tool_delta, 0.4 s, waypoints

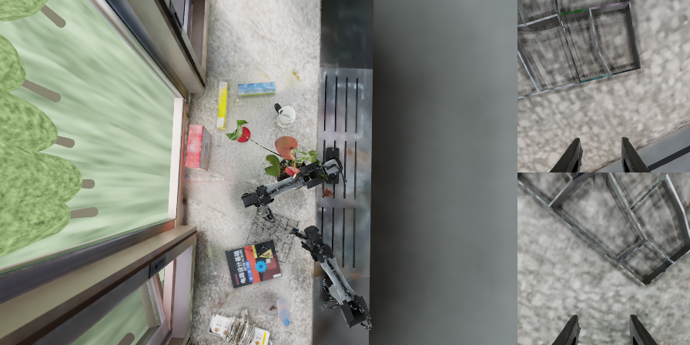R 25 1404 -51, 4 97 -23, -93 -4 -37, 45. L 250 1393 -229, -14 98 16, 52 -6 85, 36. Camera 1437, 0 100 7, 100 0 0

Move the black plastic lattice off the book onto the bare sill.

R484479515506500501499 L512487530508507498500
